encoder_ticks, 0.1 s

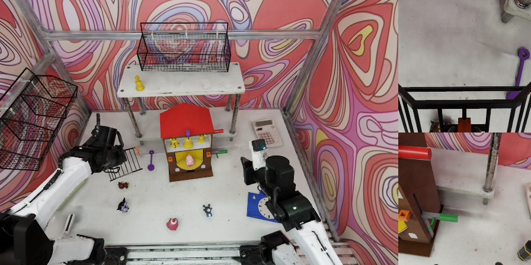R joints 18 37 40 -29 2 0, 259 -232 253, 88 23 -42, 26 -96 1, 35. L joints -12 76 59 -44 -11 -30, 326 266 161, 50 9 -86, 35 -93 10, 9. Camera -123 -58 873, 63 -1 -78, -2 -100 -1
2248,2465,2500,1721,2072,2045,35,1914,2916,2724,1549,1922,1706,9

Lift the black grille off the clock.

2248,2465,2500,1721,2072,2045,36,2036,3156,2928,1440,2027,1767,0
